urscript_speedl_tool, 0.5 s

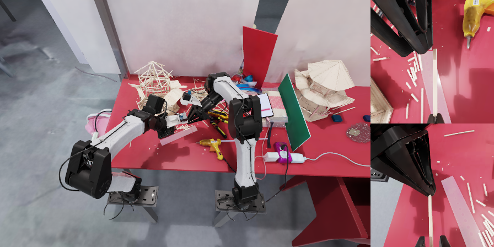R 20 705 501, -71 60 -37, -17 36 92, 15. L -48 729 473, 51 80 32, 21 25 -95, 3. Camera 849, 0 82 57, 100 0 0

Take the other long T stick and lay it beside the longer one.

speedl(in_tool([-0.017, 0.056, -0.029, -0.40, 0.02, 0.48]), a=5) # right
rq_move(197) # right
speedl(in_tool([-0.089, -0.010, -0.031, 0.23, -0.11, -0.43]), a=5) # left
rq_move(255) # left
